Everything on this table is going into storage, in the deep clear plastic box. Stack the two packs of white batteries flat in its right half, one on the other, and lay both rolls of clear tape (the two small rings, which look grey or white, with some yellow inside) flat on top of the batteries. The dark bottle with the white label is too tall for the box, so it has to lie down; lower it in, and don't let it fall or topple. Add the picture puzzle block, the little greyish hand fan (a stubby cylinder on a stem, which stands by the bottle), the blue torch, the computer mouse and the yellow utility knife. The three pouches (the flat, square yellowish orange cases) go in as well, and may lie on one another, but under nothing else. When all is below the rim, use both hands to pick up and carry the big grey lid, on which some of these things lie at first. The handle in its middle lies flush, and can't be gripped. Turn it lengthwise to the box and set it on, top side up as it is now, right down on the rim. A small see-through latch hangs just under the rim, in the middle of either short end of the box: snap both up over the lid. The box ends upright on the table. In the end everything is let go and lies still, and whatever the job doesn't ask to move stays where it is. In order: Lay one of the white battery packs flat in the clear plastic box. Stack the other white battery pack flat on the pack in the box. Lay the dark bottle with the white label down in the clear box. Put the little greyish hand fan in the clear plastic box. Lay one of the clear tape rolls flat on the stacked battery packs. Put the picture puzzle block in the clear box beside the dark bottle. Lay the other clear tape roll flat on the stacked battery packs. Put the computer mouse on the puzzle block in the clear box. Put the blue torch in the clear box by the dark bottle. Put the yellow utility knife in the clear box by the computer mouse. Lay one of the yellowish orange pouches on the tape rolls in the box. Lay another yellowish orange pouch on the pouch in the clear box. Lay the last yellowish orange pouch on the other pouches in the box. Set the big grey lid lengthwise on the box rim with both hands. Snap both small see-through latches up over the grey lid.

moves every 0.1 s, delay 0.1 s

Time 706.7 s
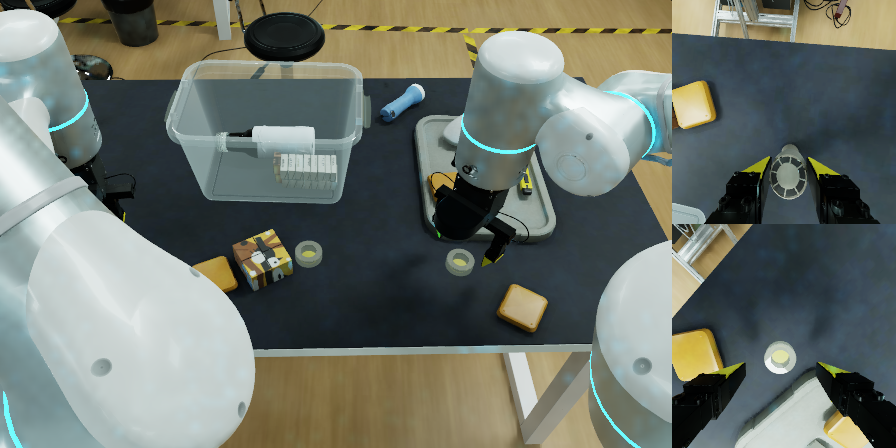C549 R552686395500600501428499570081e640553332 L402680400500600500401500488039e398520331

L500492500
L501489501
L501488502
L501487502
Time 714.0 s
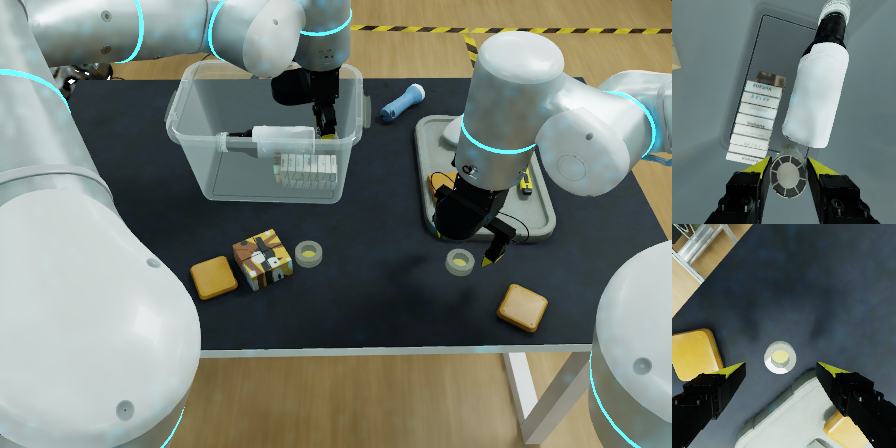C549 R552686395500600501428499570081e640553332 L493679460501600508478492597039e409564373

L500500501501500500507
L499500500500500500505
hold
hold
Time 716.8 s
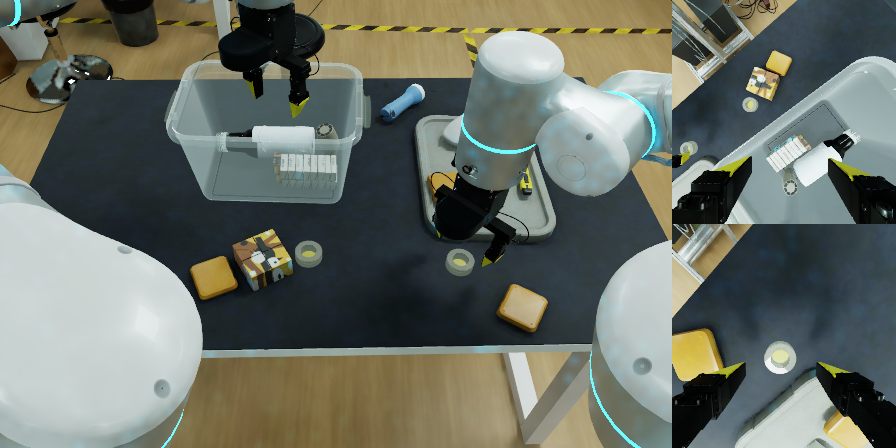C549 R552686395500600501428499570081e640553332 L473641436501600499420502560082e384553348

L474468475501484502500e480493467
L481476481502488501500e485495474
L489485489502494500500e490497483
L494493495e495499492
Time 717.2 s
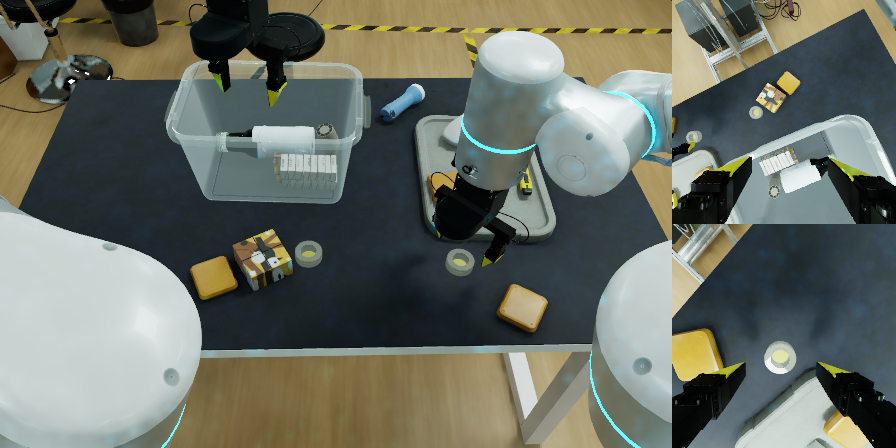C549 R552686395500600501428499570081e640553332 L464630427499600500410500543082e377551337

L498498499
hold
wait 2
L499502499500499500500e500501500
L498508497500495501500e498503500
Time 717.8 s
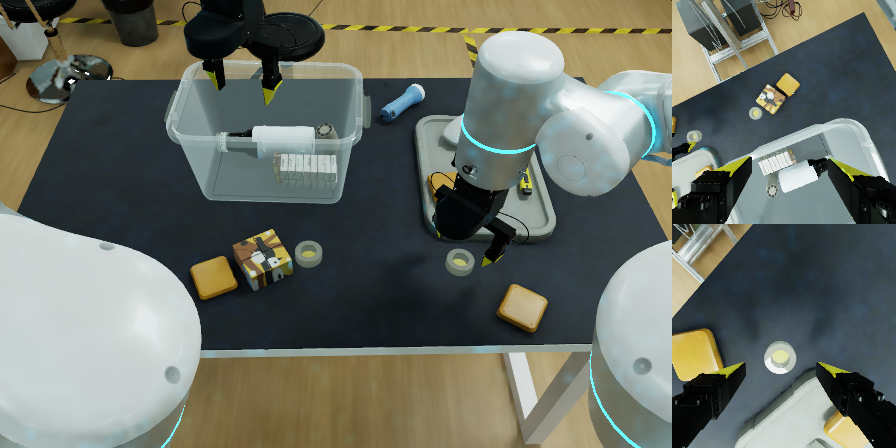C549 R552686395500600501428499570081e640553332 L463629426499600500409499542082e376551335

L496517494500491501500e496508499
L495526489499489501500e493513498
L493534485499486501500e491517497
L494540482499484501500e490520496
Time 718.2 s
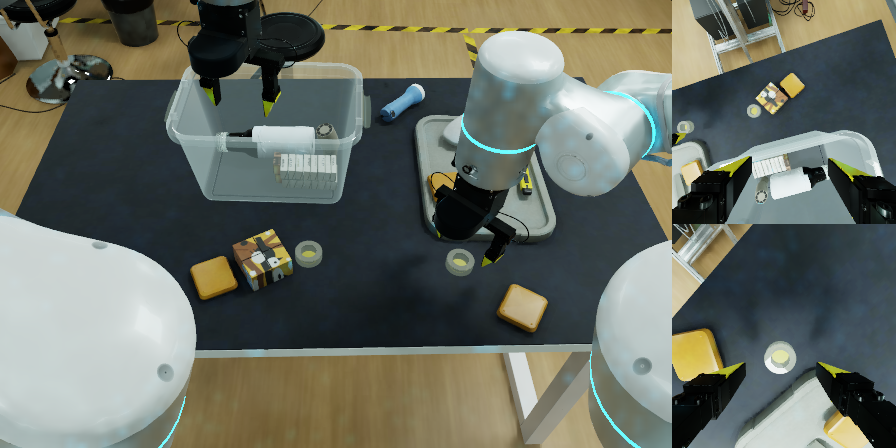C549 R552686395500600501428499570081e640553332 L462636424498600501404498527082e374554334

L495544478498483500500e489523495
L498546474499481500500e489525494
L499548471499480500500e489527494
L503548468499482500500e490528494
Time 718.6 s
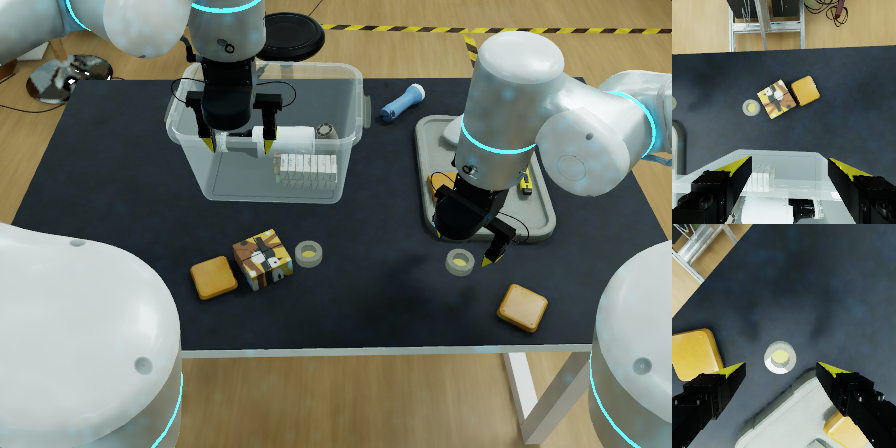C549 R552686395500600501428499570081e640553332 L460652417497600501400497498082e370563332

L505546468499482500500e491528495
L509543467499483499500e492527495
L511539467500484499500e493525495
L511534468499485499500e494523495
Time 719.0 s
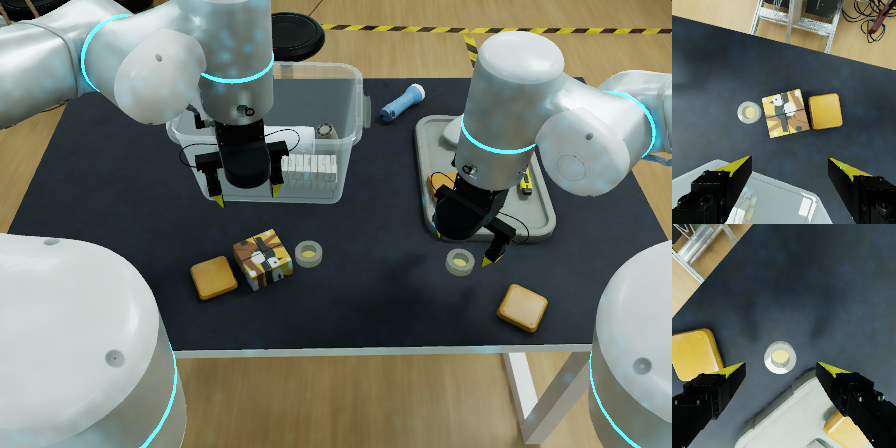C549 R552686395500600501428499570081e640553332 L462669406498600501405498470082e366574330

L512529471499488498500e496521495
L510523477500491498500e497517496
L507517481500493499500e498513497
L505510488499496500500e499508499
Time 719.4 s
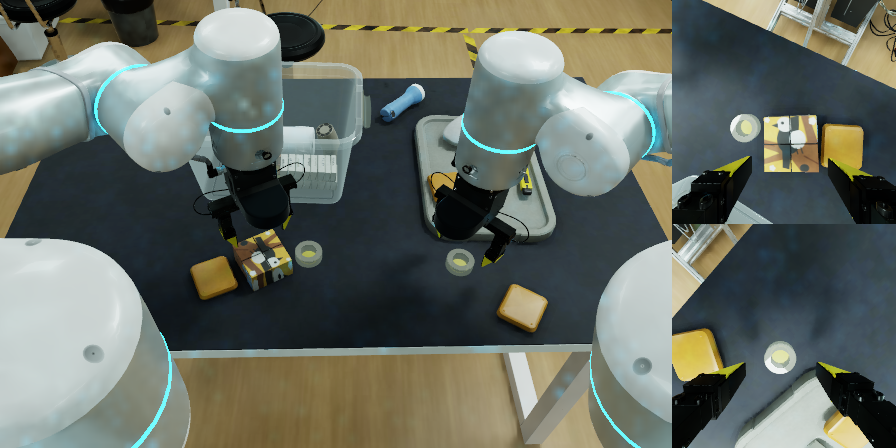C549 R552686395500600501428499570081e640553332 L466679397499600501412500453082e365582329

L503505494e500504500
L501502499
hold
hold
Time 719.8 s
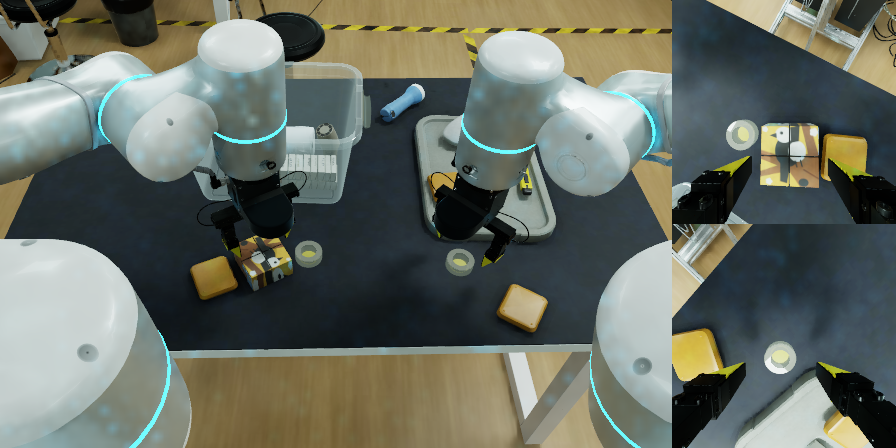C549 R552686395500600501428499570081e640553332 L466681395500600500413500451082e365583329

hold
R500505499500500500490
R501510499500500500490
R501514499500500500495
R500514499
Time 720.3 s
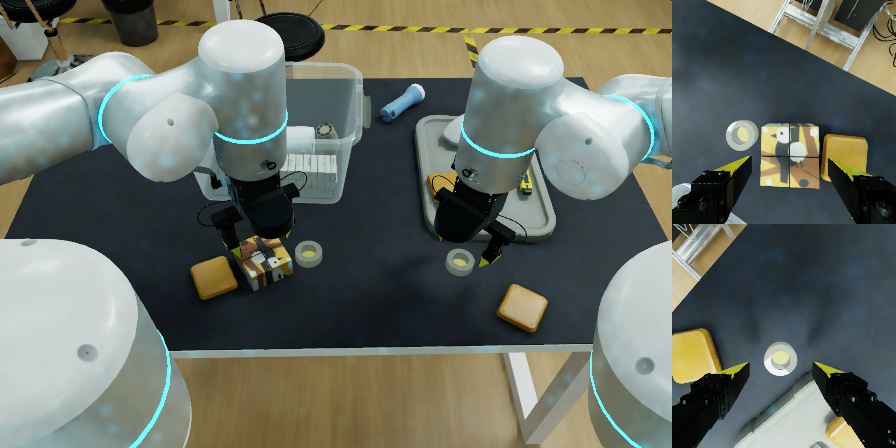C549 R553688395500600501428499570072e640554333 L467681395499600500413500451082e365583329

R500509499
R500508499
R500509500
R499509499
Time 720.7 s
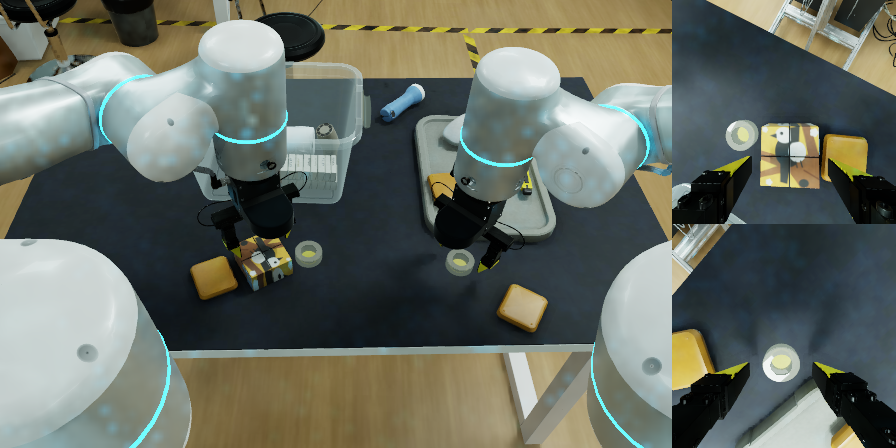C549 R553692395500600501428499570072e640556335 L467681395499600500413500451082e365583329

R499508499
R499508500
R500505500
R500503500500500500460
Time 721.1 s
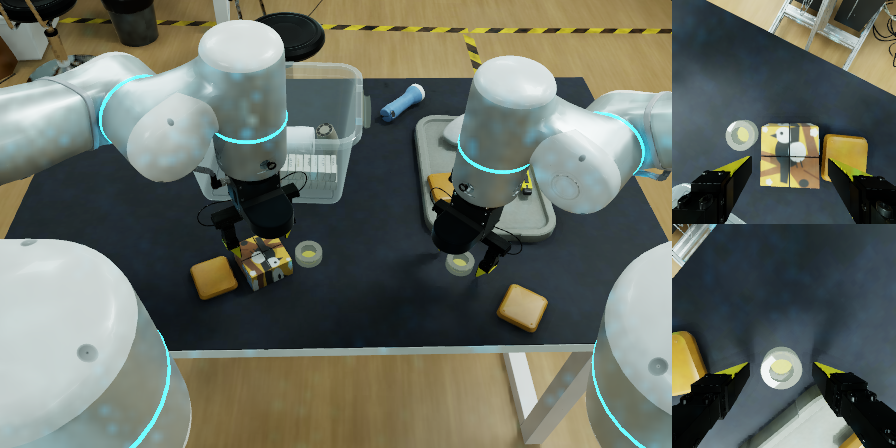C549 R553695395500600501428499570072e640557336 L467681395499600500413500451082e365583329

R500501500500500500460
R500501500500500500460
R500501500500500500460
R500501500500500500460
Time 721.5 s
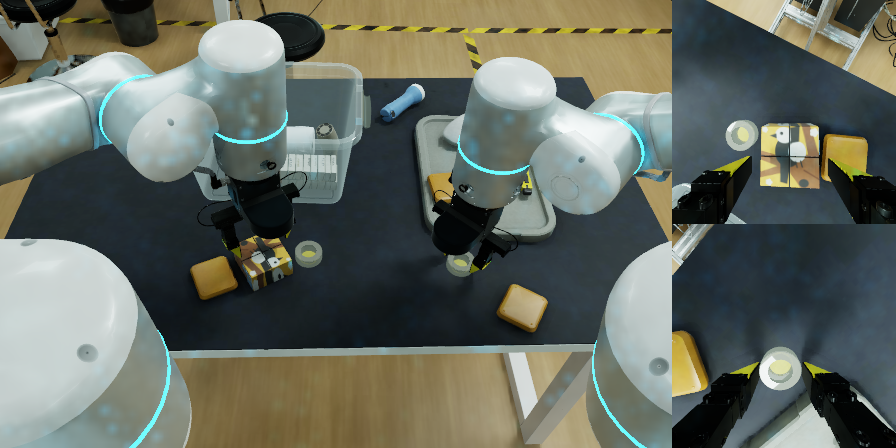C549 R553695395500600501428499570048e640557336 L467681395499600500413500451082e365583329

R500501500500500500460
R500497500
R500492500
R500489500
R499487500
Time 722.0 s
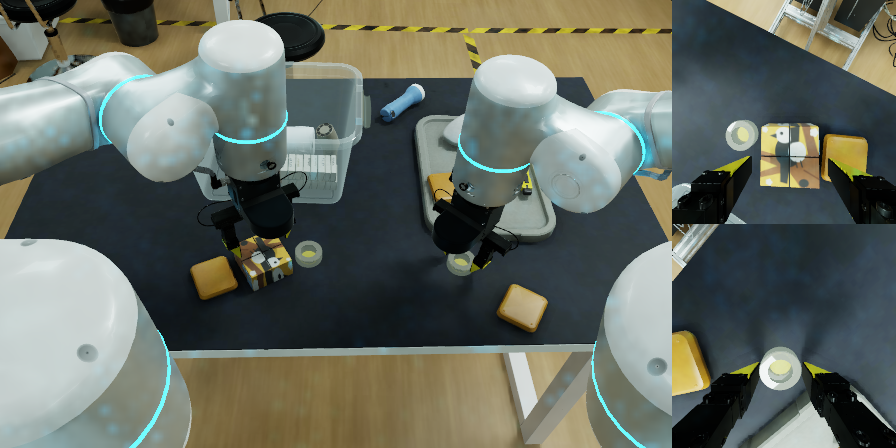C549 R553694395500600501428499570048e640557336 L467681395499600500413500451082e365583329

R500487500
R500487501
R500492501
R499496500
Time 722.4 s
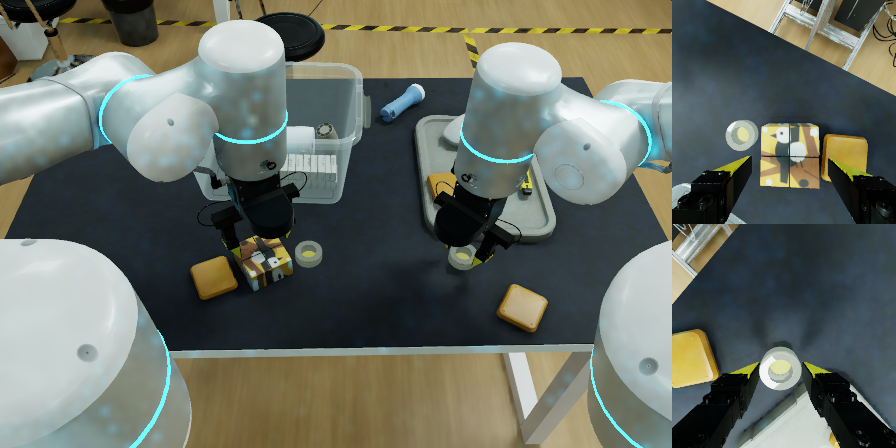C549 R553690395500600501428499570048e640554334 L466681395499600500413500451082e365583329

R500498499
R500498499
hold
hold
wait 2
